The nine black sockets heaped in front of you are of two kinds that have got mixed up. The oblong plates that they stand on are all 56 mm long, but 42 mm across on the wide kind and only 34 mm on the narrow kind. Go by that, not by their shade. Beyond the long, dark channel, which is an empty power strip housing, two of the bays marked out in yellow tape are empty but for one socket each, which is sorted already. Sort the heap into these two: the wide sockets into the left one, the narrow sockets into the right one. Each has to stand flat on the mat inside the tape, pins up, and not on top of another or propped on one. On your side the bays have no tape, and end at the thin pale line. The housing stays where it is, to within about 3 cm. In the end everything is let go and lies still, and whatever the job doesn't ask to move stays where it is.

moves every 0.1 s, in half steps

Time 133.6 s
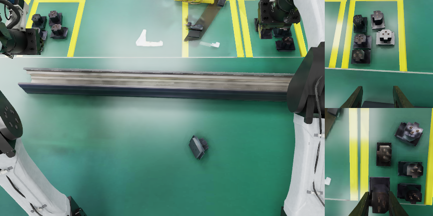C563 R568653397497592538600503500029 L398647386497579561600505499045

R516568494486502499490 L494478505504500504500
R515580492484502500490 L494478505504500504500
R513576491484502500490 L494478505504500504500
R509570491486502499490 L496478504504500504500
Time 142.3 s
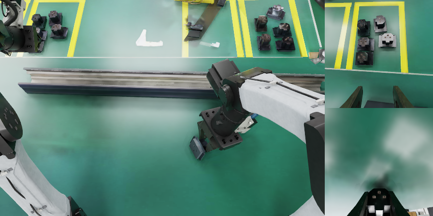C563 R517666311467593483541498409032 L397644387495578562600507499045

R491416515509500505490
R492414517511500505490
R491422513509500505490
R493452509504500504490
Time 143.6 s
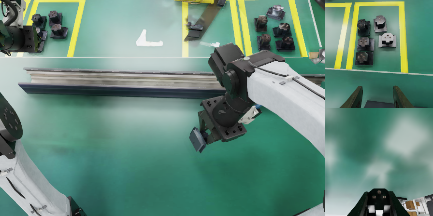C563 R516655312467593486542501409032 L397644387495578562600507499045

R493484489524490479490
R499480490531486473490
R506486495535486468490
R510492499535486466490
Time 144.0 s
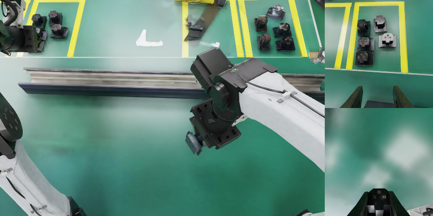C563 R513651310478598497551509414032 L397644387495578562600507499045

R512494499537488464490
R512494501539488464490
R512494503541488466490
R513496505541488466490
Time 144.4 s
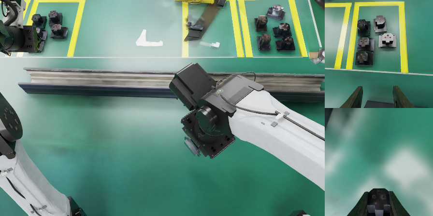C563 R512651309493599514561515422032 L397644387495578562600507499045

R515500507541488464490
R515502507543488464490
R517508508543488464490
R519512510540488462490
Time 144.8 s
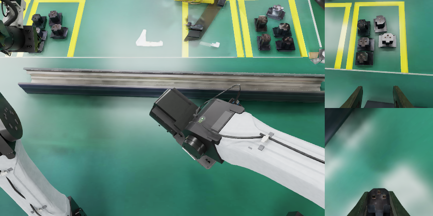C563 R512653308506595531571517432032 L397644387495578562600507499045

R519512512542488462490
R520512514542486460490
R519512512542486460490
R520510514542484460490
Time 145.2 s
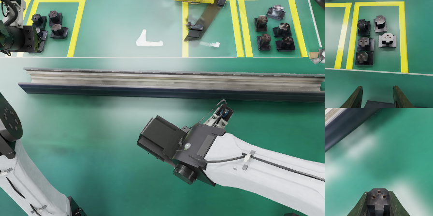C563 R512655308517585550580517443032 L397644387495578562600507499045

R520508514542484460490
R518506514544482457490
R517504512544480457490
R517502512544480459490
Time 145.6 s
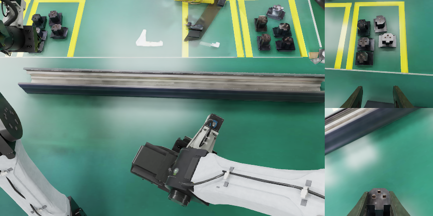C563 R512658308523571567588514454032 L397644387495578562600507499045

R517500512544480459490
R515500511544480457490
R515500511546480455490
R513500509546480457490
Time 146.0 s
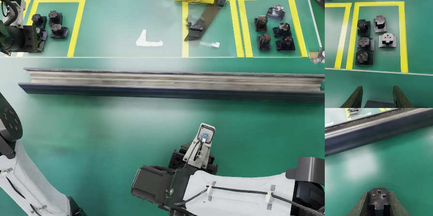C563 R512661309525553581594508466032 L397644387495578562600507499045

R513500509535486464490
R513500507525492471490
R511502505518494480490
R508508501515494484490
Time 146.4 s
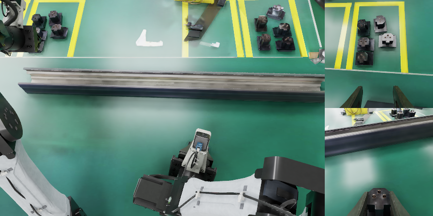C563 R513663310526542587595503470032 L397644387495578562600507499045

R510510499511494485490
R510504501509498487490
R513502505505502491490
R510500503503502494490
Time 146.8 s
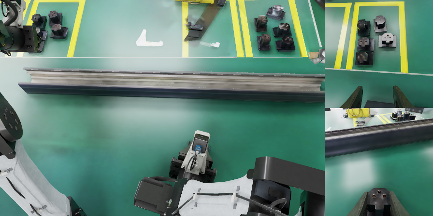C563 R513663310526539588596502471032 L397644387495578562600507499045

R510500503501500494490
R508500501
R508500501503500494490
R508500501503500494490
R508500501503500494490
R508500501503500494490
R508500501503500494490
R508500501
R508500501
R506500501
hold
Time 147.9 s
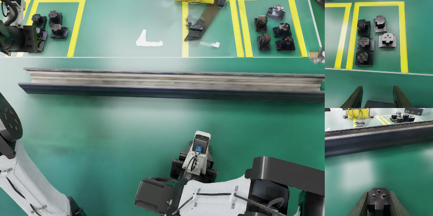C563 R514663310527537589596501471032 L397644387495578562600507499045

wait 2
R502500502500500500524
R502500502500500500524
R502500500500500500520
hold
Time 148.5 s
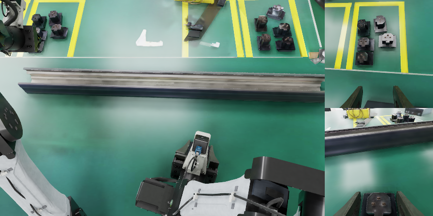C563 R514663310526537589596500471054 L397644387495578562600507499045

hold
hold
R489484495501500506500
R477470488503500512500
R470458477504500516500
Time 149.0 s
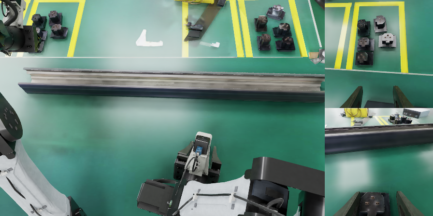C563 R516663309529537588596494471055 L397644387495578562600507499045

R457448468502500524500
R487446475496500522500
R519446486490500523500
R523460492488500517500
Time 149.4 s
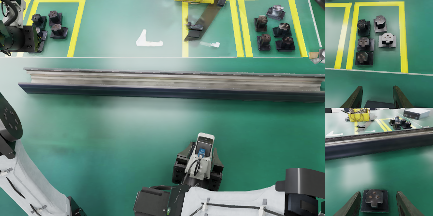C563 R515654306525539589596501473055 L397644387495578562600507499045

R538472496481496508500
R547478505474494503500
R557470510468490503500
R553468511466484501500
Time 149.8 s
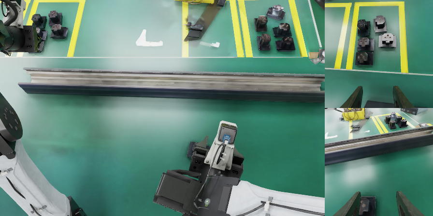C563 R525647307523548585596504471055 L397644387495578562600507499045

R550462513464478500500
R542456518462474500500
R540460518462472500500
R536460517462468502500
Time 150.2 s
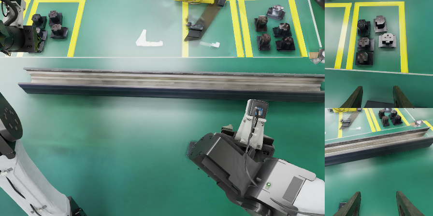C563 R538641311522561576596500473055 L397644387495578562600507499045

R532456517464466506500
R528452519467464507500
R503462512479466508500
R495464513483466510500
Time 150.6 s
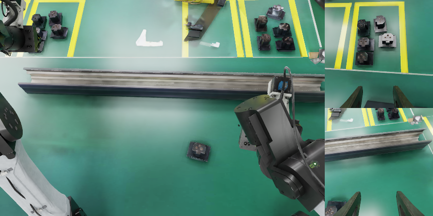C563 R547637314518573566598496479055 L397644387495578562600507499045

R501466512483472512500
R510460517485476512500
R493466515493478511500
R487468513497478510500
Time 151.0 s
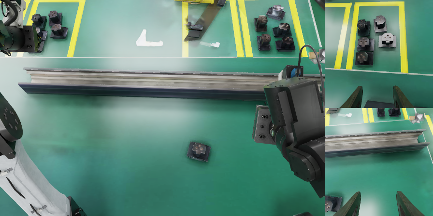C563 R552634315513578561599495484055 L397644387495578562600507499045

R491468511497482510500
R497462512499486512500
R493462513501486512500
R491464513503486512500
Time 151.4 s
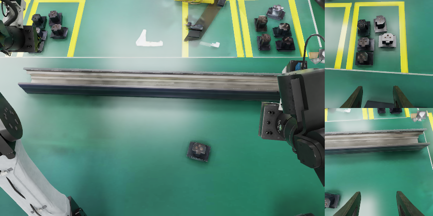C563 R554634316511581557599495487055 L397644387495578562600507499045

R487474507503488510500
R484484504503490508500
R482488502503492508500
R484488502503494508500
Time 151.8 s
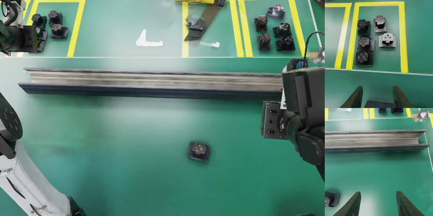C563 R554634316510582557599495489055 L397644387495578562600507499045

R484488502503494508500
R484488502503494508500
R484488502503494508500
R484488502503494508500
R486488503503494508500
R490488503503496506500
R492488503
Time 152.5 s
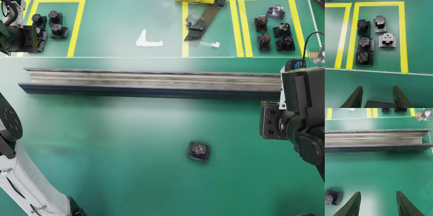C563 R553634316507582557600498491055 L397644387495578562600507499045

R494486503
R496486502
R496486504
R496486504
R496486504
R496486504
R496486504
R496486504
R498486504 L519484490504500502500
R498486504 L538466478506500501500
R496486504 L558470458
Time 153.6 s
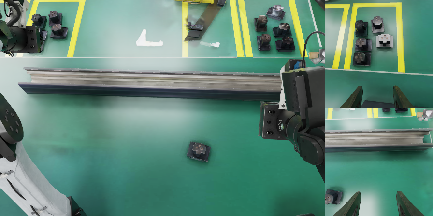C563 R553634316507582556600498491055 L400643386496577563600507499045

R496486504 L565472445502502502500
R498486504 L564484439
R498488504 L562498437498500500500
R498488502 L562504435496500498500
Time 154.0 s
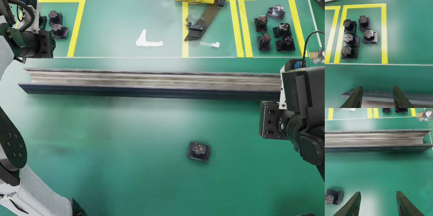C563 R553633316507582557600498491055 L412640378498577564600506496045

R498488502 L560504436
R498488502 L560502438498500500500
R498488504 L560502438498500500500
R498488504 L560506436498500500500
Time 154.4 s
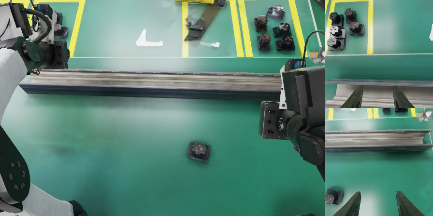C563 R553633316507582557600498491055 L424640369500577564600505493045

R498490502 L558508436496500500500
R498492502 L558512434494500501500
R498492502 L557516432494500501500
R498492502 L535516446494498501500
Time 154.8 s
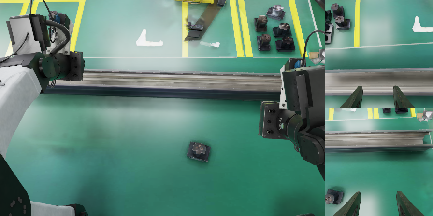C563 R553633316506582557600498491055 L435640361503577563599505489045

R498492502 L533516448494498501500
R498492502 L539518444494498501500
R500492502 L554520432492500501500
R500494502 L555518430492500501500
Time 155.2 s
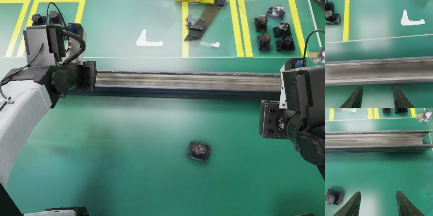C563 R553633316506582557600499491055 L444641354505578562599504487045

R500494502 L554520432494500501506
R498494502 L552522433494498501506
R498494502 L550524433492498501505
R500494502 L548524435492498501500
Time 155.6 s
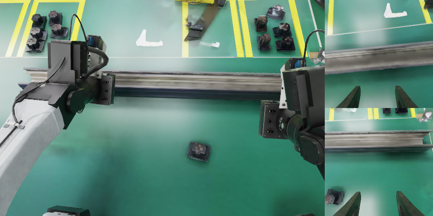C563 R553633316506582557600499491055 L456642345509579561598503482052

R500494502 L546524435494496501500
R498494502 L546524435494496501500
R498494502 L544524435494496503500
R500494502 L542524437494496503500
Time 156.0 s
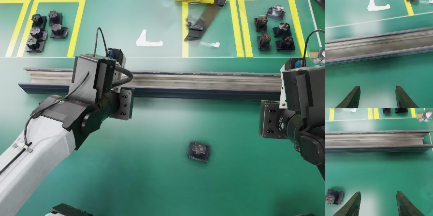C563 R553633316506582557600499491055 L467643336513579560597501478052

R500494502 L540526440494494503506
R500494502 L540526440494494503506
R498494502 L538532442494494505500
R498494502 L536538442493492507500
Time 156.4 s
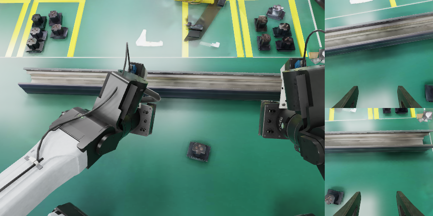C563 R553633316506582557600499491055 L479644327516580557596500474057

R498494502 L539522452496492504500
R500494502 L544508461500490502500
R500494502 L528502477502490502500
R500494502 L530502477502490502500
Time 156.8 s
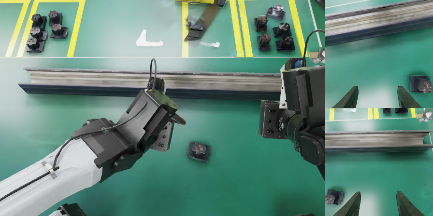C563 R553633316506582557600499491055 L488646319517581556596499472057

R498494502 L539500472504492500500
R498494502 L553504463504494500500
R500494500 L553506463502492500500
R500496500 L553508465502492500500
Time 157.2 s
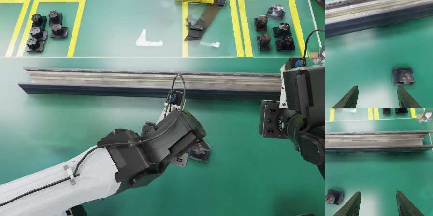C563 R553633316506582557600499491055 L499648311519582554595498469057

R500496500 L555508466504492500500
R500496500 L553510469506492499500
R500496500 L548508477506490497500
R500496500 L539506486506490497500
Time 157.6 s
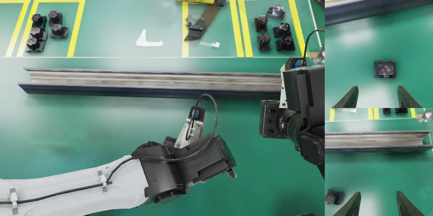C563 R553633316506582557600499491055 L508651304519582553595498468057

R500496500 L522498498506490497500
L518500502508492497500
L519504504508494499500
L520510502506496501500
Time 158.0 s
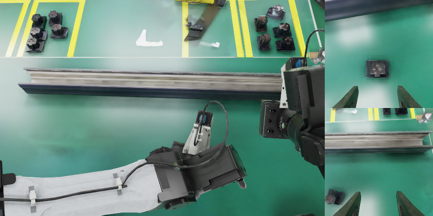C563 R553632316506581558600499491055 L512653302520582554595497470057

L517508504506496501500
L511500507506496499500
L501500508506496501500
L493502509504498504500
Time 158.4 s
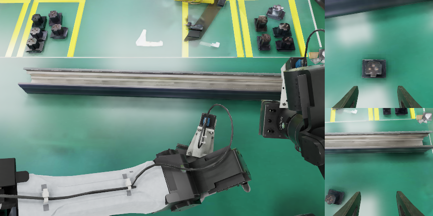C563 R553632316506581558600499491055 L514654302520582554595497470057

L489506509503498506500
L485510510503498508500
L483512508503500508500
L485512508503500508500
L484512506503500508500
L484512506503500508500
L482512506503500508500
L482512506503500508500
L482512506503500508500
L484512506503500508500
L484512506503500508500
L482512506501500508500
L482512504501500508500
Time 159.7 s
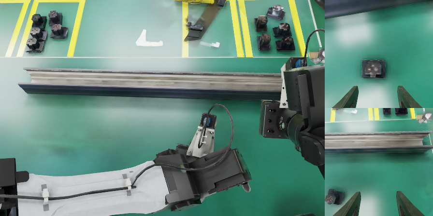C563 R553632316506581558600499491055 L514654302520582554595497470057

L484512506501500508500
L484512506501500508500
L484512504501498508500
L477532514501500512500
L470552523502500516500
L471566531500500516500
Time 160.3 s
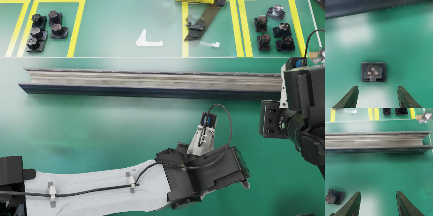C563 R553632316506581558600499491055 L514657304519581555595497470058

L473570531500502516500
L481560526499502512500
L480552520497502512500
L479542512497502512500
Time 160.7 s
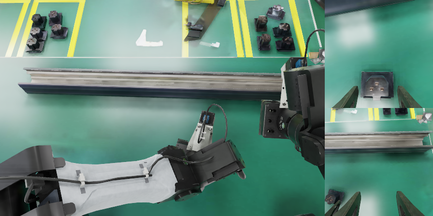C563 R553632316506581558600499491055 L514664308518581555595500470058

L481534508497502510500
L490518503497502506460
L498506502498502502460
L498504502498500500463
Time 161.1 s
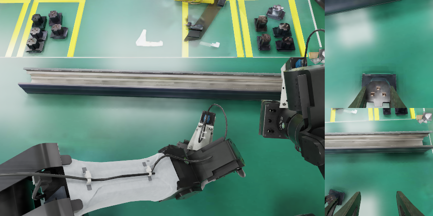C563 R553632316506581558600499491055 L514665308518582555595500469031

L496504502498500502469
L496504504500500502469
L496504504500500502469
L499480506502500498490
L503458508502500496490
L503432508
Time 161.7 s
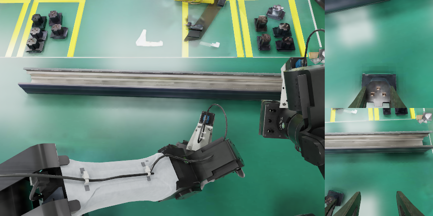C563 R553632316506581558600499491055 L513664308517583554595501469031

L509410511503500492490
L511406513505500489490
L509414511505498491490
L503448510504498496490
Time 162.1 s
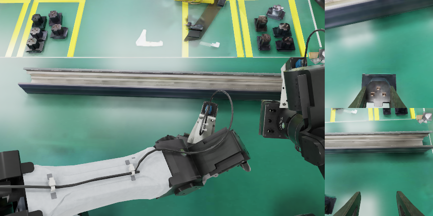C563 R553632316506581558600499491055 L514653308519582554595499469031

L503474508502498498490
L497494506
L497500506500498502490
L497500506
L497500506
L497500506
L497498506
L499500506
L499498506
L499498506
L499498506
L499498506
L499496506
L499496506
L499496506
L499496506
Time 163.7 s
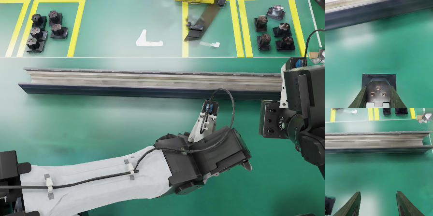C563 R553632316506581558600499491055 L514652308518582554595500469031

L499498506
L501496506
L500496504
L500496504
L500498504
hold
L483490512
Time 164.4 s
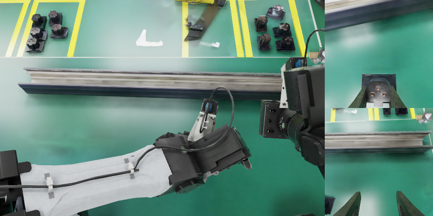C563 R553632316506581558600499491055 L514652309517582554595500469031

L466482520
L449474533
L444470538504502498490
L436482541
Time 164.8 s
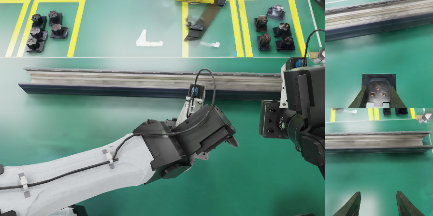C563 R553632316506581558600499491055 L507647316517581557596498473031

L431496537500504504490
L433500537499506506490
L435500535498506504490
L437500534498506504490
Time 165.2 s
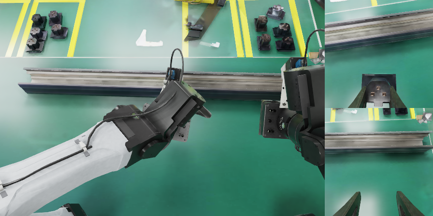C563 R553632316506581558600499491055 L496645325514581557597500477031

L437502534498506502490
L446492540502508500490
L452482543504508500490
L473484527504510500490
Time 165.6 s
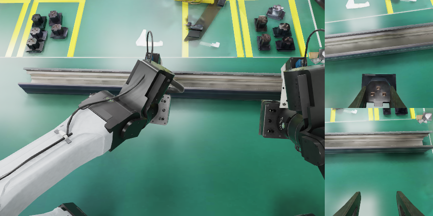C563 R553632316506581558600499491055 L485644334511581558598501479031

L473490531502510500490
L466494542502508500490
L453492553502504500490
L453492555
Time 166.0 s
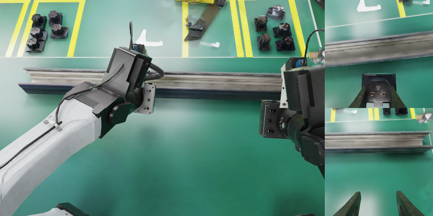C563 R553632316506581558600499491055 L476644341509581558598502481031

L453490553502506500490
L455488555504506500490
L455490555504506500490
L453490555504506498490
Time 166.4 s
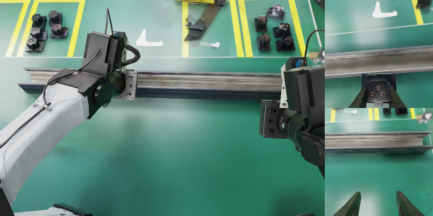C563 R553632316506581558600499491055 L465644350506581558599503485031

L451492555504506498490
L453490557504506498490
L455492557504506500490
L455492557506506499490
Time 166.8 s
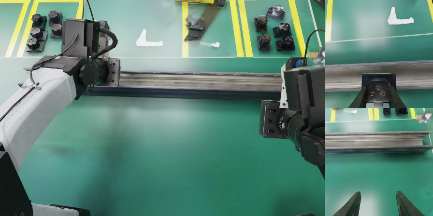C563 R553632316506581558600499491055 L454644358504581558599504487031

L453494557506506499490
L451494557504506500490
L452494559504506500490
L452494559504504498490
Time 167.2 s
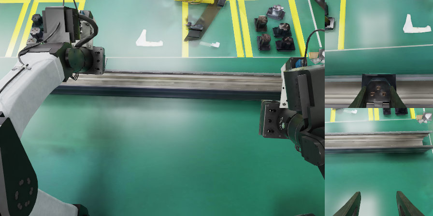C563 R553632316506581558600499491055 L444644368502581559599505490031

L451498555
L451502551502504498490
L451504551
L451504553502504498490
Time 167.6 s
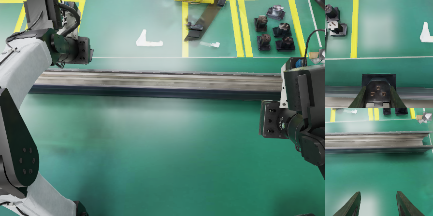C563 R553632316506581558600499491055 L433645376501581559600505492031

L451506553
L451506553502504498490
L451508553502504498490
L449508553502504500490
